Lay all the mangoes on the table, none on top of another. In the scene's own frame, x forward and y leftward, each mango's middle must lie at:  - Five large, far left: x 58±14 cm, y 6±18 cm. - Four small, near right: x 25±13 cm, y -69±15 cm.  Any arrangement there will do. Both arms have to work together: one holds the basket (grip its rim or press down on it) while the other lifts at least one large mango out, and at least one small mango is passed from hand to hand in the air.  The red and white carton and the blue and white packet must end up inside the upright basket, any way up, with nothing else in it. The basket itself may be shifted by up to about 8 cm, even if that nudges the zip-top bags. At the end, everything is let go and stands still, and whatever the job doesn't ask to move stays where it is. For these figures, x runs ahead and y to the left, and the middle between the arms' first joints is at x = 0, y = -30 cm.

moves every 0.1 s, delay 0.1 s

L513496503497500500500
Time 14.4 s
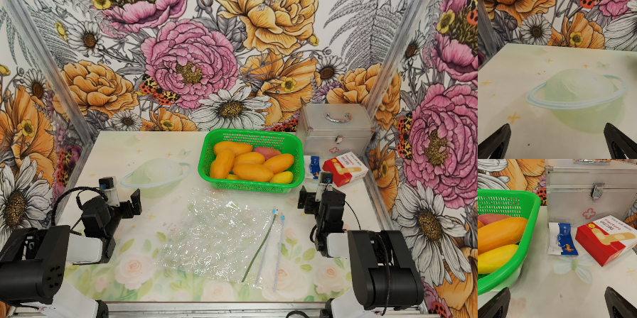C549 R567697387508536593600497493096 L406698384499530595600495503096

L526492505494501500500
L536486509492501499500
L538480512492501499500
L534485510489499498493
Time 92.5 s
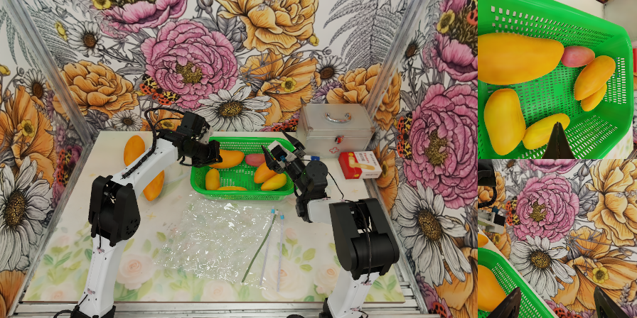C549 R525656405444480581570437533075 L486686408561573531578439488000

R475497480521488481500 L514443464500518472500
R476497481522488481500 L516441465501518471500
R478498481522489481500 L520439470501518471500
R479500482522489481500 L522438473500517471500
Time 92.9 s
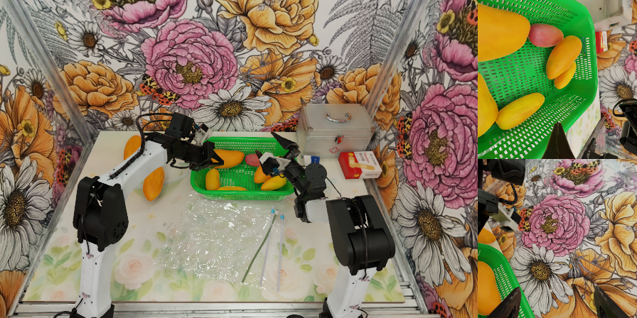C549 R519655401433477570554420526075 L488678399580557517560422482000

R480502482521489480500 L521433477501516470500
R481503483521489480500 L518430477501514469500
R483505483520489480500 L511441481502511476500
R485509484519489480500 L506451485503507484500
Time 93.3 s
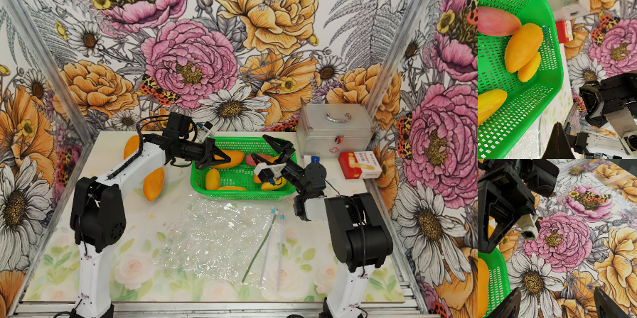C549 R515655398424477560539409514075 L493669396592539507539410480000

R486512484518488480500 L503458490505505490500
R487515485517487479500 L500465491505503493500
R488517485516486480500 L500467491505502494500
R490519486516486481500 L499468492505502494500
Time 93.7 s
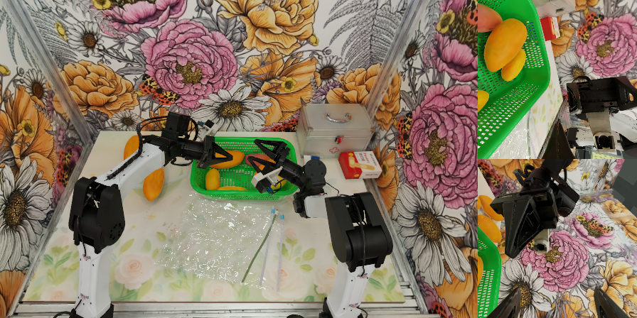C549 R510655393413482545518402495075 L495665395595531504532407480000

R489520486516485483500 L499472493505502496500
R488520486516484485500 L499482495504501497500
R485520486517484487500 L500495499
R484518486517484489500 L500503501
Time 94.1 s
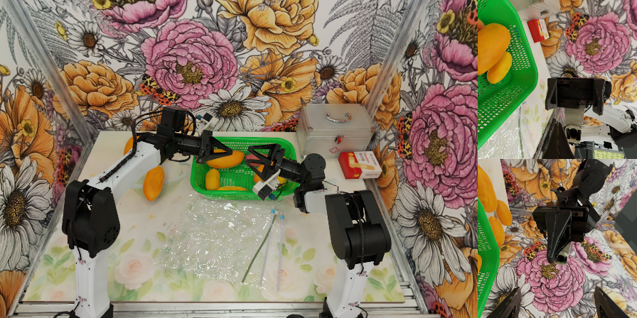C549 R507658390405488530505403478075 L495656393596527504527407474000

R487515488512487493500 L500507501
R487511490508490495500 L500507501
R486509491505492497500 L500505501
R485506493505493498500 L500504501
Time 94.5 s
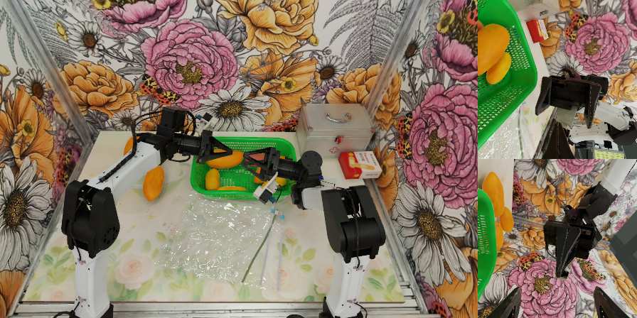C549 R504660389403490521503406467075 L495657393596527504527407474000

R487506495504495498500 L500504501
R488506496503495498500 L500503501
R489506496502496499500 L500503501
R489506497501496499500 L500502501
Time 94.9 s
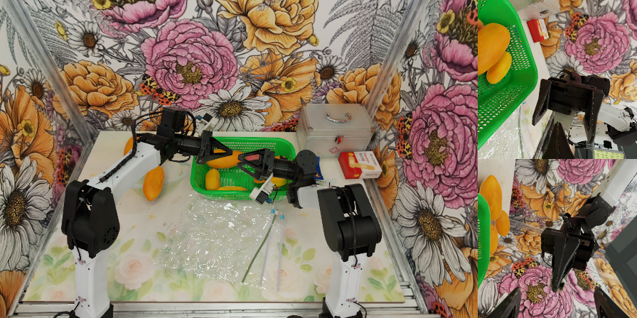C549 R500660388402490516503408461075 L495657393596527504527407475000

R491508497500496499500 L500502502
R494507497500497499500 L500502501
R497505498 L500502501
R498505498 L500502502
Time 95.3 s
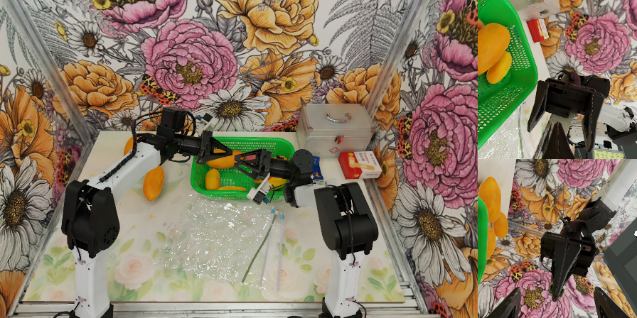C549 R498660388401490514504409460075 L494658393596527504527407475000

R498505498 L500502501
R498505497 L500502501
R498505498
R498504498
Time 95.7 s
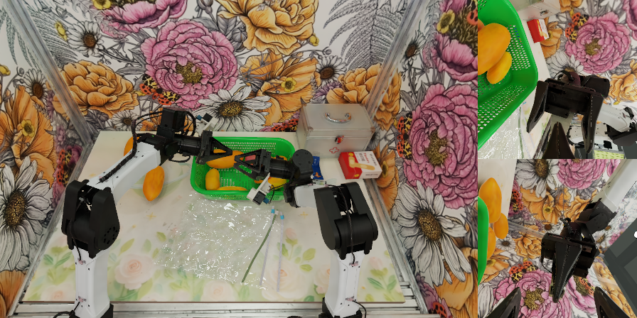C549 R498661388401490513504409460075 L494658393596527504527407475000

R499503499
hold
hold
hold
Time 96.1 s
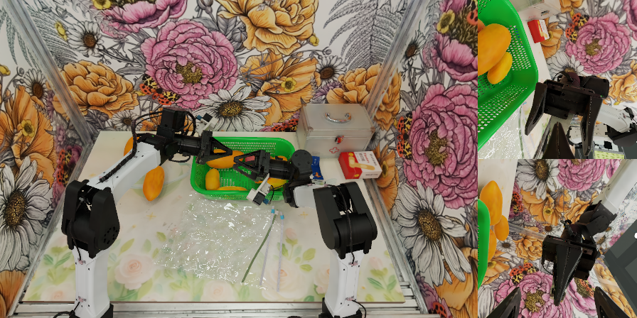C549 R497662387401490512504408460075 L494658393596527504527407475000

R513501506499504499500 L497513503500498508500
R526501513499507499500 L493525506501496516500
R536501517499510499500 L486531513502493522500
R544500520499512499500 L481533519504492525500
R544499519499512499500 L475533521505490526514
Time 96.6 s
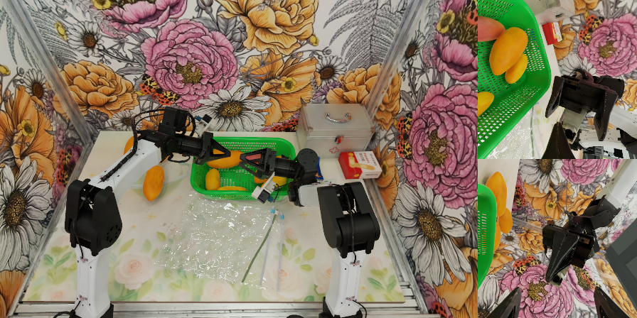C549 R506662392402491520500408460075 L492664396590541510543413475000

R541498517499511500500 L470533523505489527508
R540497515499510501500 L470533519505489527516
R540497516499510501500 L472532516506489527509
R528497510499507501500 L479530508505490528515
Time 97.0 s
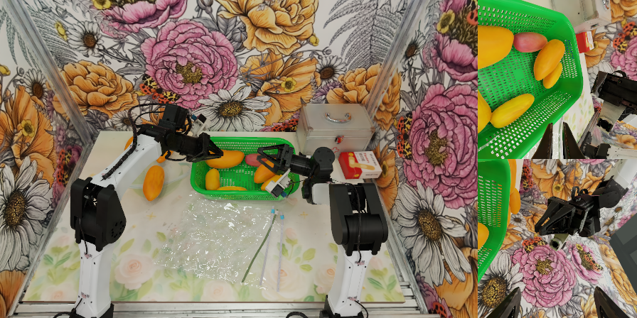C549 R518662398405491530496408460075 L485671402578559521562426476015

R515497505499504501500 L485526502504490528508
R505498501 L490523496503490529512
R502498500 L496520492503491529508
R502498500 L497516491503491529511
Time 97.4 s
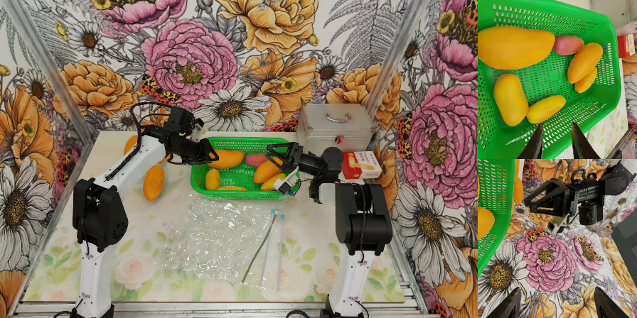C549 R523662400407491535494408460075 L481680403558576531582446481032

R501498500 L495514492503490528508
L494516492502489528512
L493519490501488529508
L492521490501488530512
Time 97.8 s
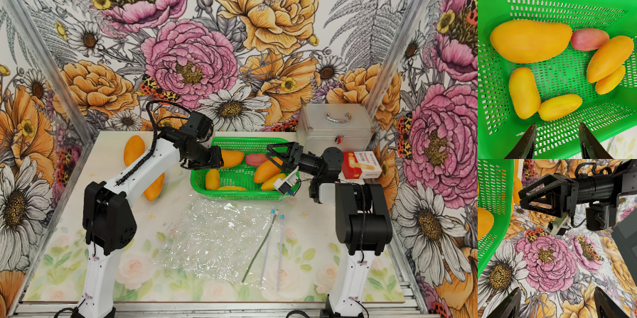C549 R523662400407491535495408461075 L483684400532587538595472486048

L491521489502487530509
L489522490502487530514
L487522491503487529509
L487516494502490522505
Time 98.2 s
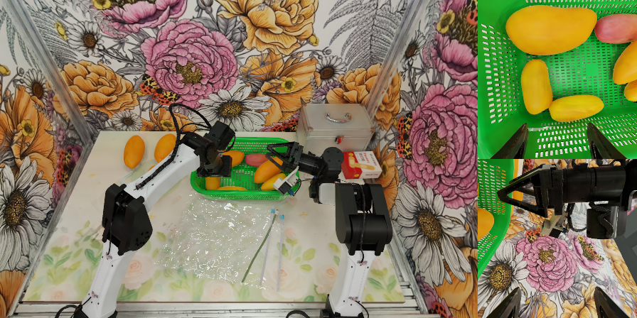C549 R523662400407491535495408461075 L485690398508591541600494492063

L485514496502492517500
L485510500502493513500
L489508501502494510500
L491511501501495509500
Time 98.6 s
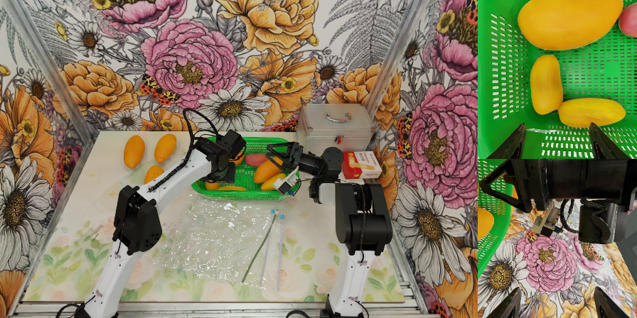C549 R523662400407491535495408461075 L483694397493590543600509498066

L492511501500496508500
L493509501501497508500
L494507500501497507500
L495506500501497507500
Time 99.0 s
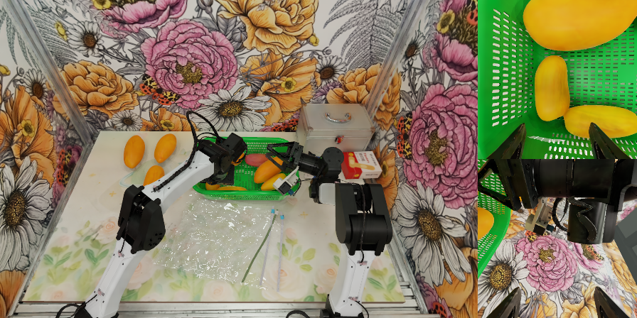C549 R523662400407491535495408462075 L481698398487589543599514501066

L496504499500498506500
L497503498500498505500
L497501496500499504500
L497500496500499504500
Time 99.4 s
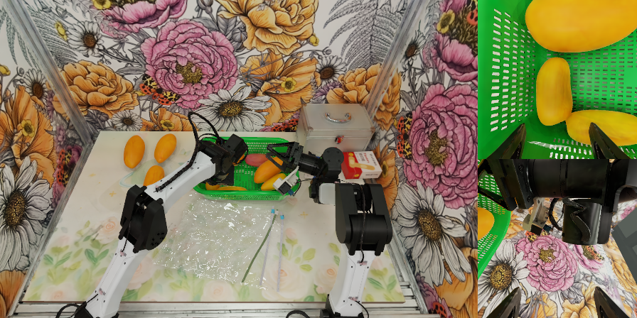C549 R523662400407491535495408462075 L481700399485589543599516502066

L497500495500499504500
L497500495500499504500
L498500496500499503500
L498501496
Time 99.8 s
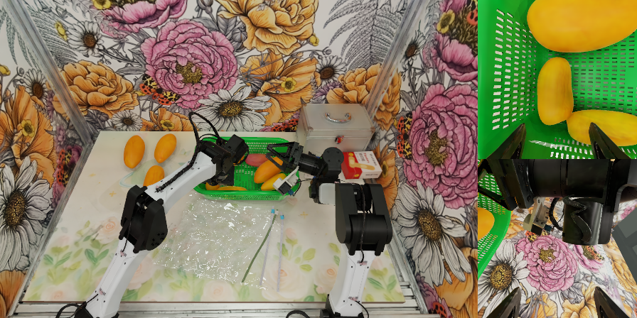C549 R523662400407491535495408462075 L481699399483588544598518503066

L497501498
L498501499
L498501499
hold
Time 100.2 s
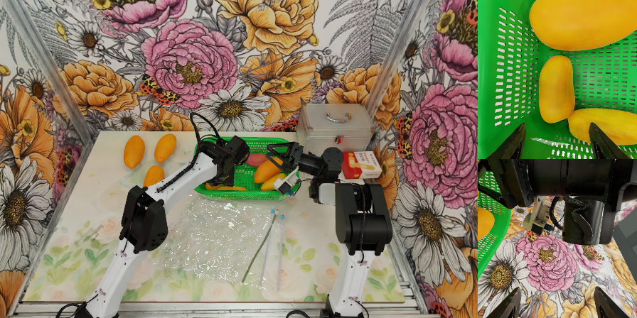C549 R523662400407491535495408462075 L481699398482588544598519503066

hold
hold
hold
L500498501
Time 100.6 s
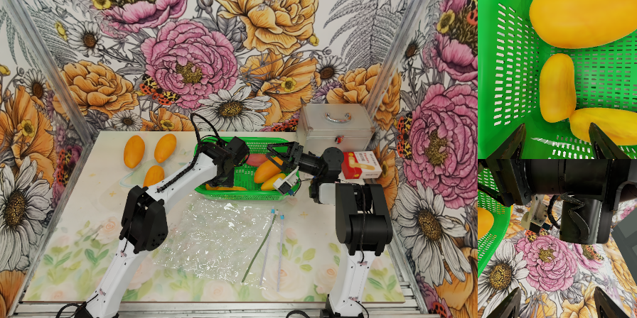C549 R523662400407491535495408461075 L480700398481588543598519503066

L500498501
L497507508499503500500
L494517514499506500500
L495525517499506500500
L494528518498505500500
L500519517500504498500
L503520513500504498500
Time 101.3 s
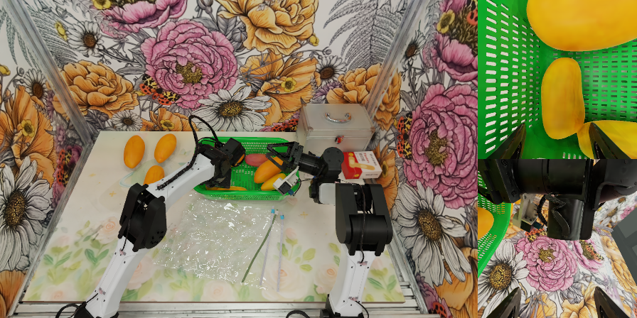C549 R523662400407491535495408461075 L477706402481588543598521500066

L504520510499503498500
L504519507499503498500
L502519507498502499500
L501517507
